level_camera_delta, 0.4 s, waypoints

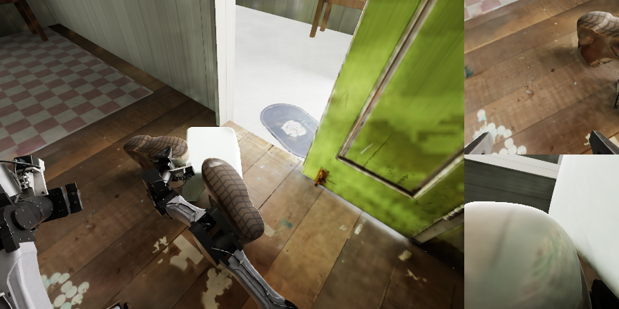R -231 681 593, 17 1 98, 19 98 -4, 92. L -436 489 281, -32 69 65, 92 6 39, 92. Camera 859, 1 75 67, 100 -1 0

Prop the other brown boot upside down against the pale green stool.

R497495487498500497501 L500500500500500501501
